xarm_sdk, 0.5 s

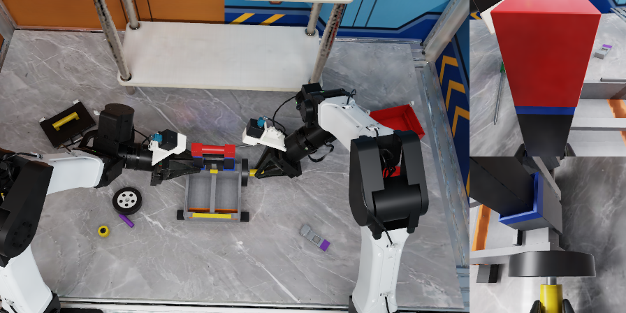R 332 -108 41, -27 69 -67, 93 0 -37, 16. L 328 35 80, 2 -96 -28, -100 -1 -5, 26. Camera -43 -40 890, 43 -1 -90, 2 -100 2
right.set_servo_cartesian([331.9, -107.7, 41.4, -151.3, -40.0, 70.8])
right.set_gripper_position(143)
left.set_servo_cartesian([328.3, 35.1, 79.6, -169.4, -73.5, -99.7])
left.set_gripper_position(230)

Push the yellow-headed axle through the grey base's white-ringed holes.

right.set_servo_cartesian([330.7, -87.4, 50.2, -149.3, -43.8, 69.4])
right.set_gripper_position(13)
left.set_servo_cartesian([326.3, 34.5, 81.2, -168.8, -73.9, -100.7])
left.set_gripper_position(145)
